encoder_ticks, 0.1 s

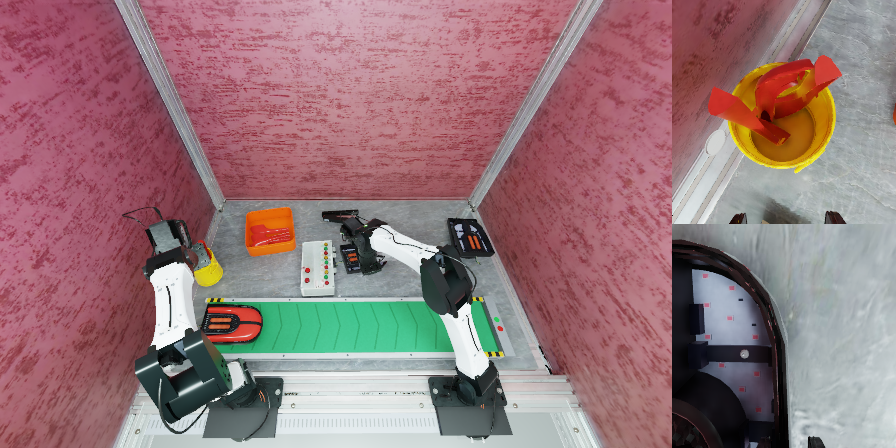R joints 38 130 107 -65 11 115, 375 -62 49, 14 -15 -98, -97 -22 -11, 16. L joints 29 76 65 -41 -1 0, 312 480 204, 53 31 -79, 50 -87 0, 36. Camera -120 67 892, 64 -1 -77, -1 -100 1
2476,3525,3261,1310,2176,3358,16,2377,2910,2784,1582,2038,2042,36

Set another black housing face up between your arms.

2483,3498,3339,1212,2178,3361,16,2377,2910,2784,1582,2038,2042,34
